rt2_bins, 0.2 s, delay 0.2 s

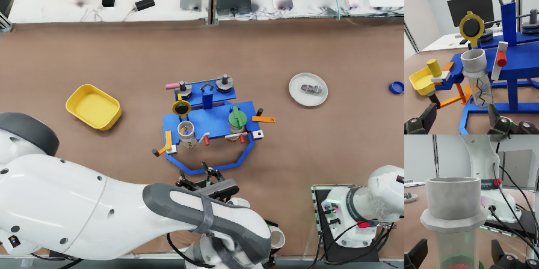R -103 -198 96, 49 -85 -17, -87 -50 -1, 84. L 108 75 274, 82 40 -40, 33 -91 -24, 70. Camera -14 30 934, 33 2 -94, 0 -100 -2

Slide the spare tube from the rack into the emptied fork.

0 129 128 128 128 128 128 1 132 129 124 123 124 128 45
